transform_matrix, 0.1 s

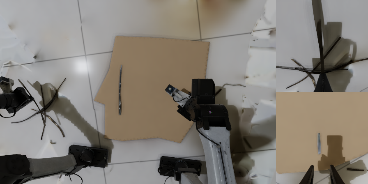R 325 -197 90, 0 1 -100, 85 -52 -1, 29. L 259 504 69, -5 -6 -100, 69 -72 1, 2. Camera 397 -13 746, -8 4 -100, 11 -99 -5
right matrix: 0.519 0.855 -0.004 0.325 0.855 -0.519 0.005 -0.197 0.002 -0.007 -1.000 0.090; gripper: 0.029
left matrix: 0.720 0.693 -0.049 0.259 0.690 -0.721 -0.060 0.504 -0.076 0.009 -0.997 0.069; gripper: 0.002

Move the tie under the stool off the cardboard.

right matrix: 0.520 0.854 -0.005 0.325 0.854 -0.520 0.006 -0.197 0.002 -0.008 -1.000 0.090
left matrix: 0.715 0.699 -0.012 0.261 0.699 -0.715 -0.015 0.510 -0.019 0.003 -1.000 0.088; gripper: 0.000
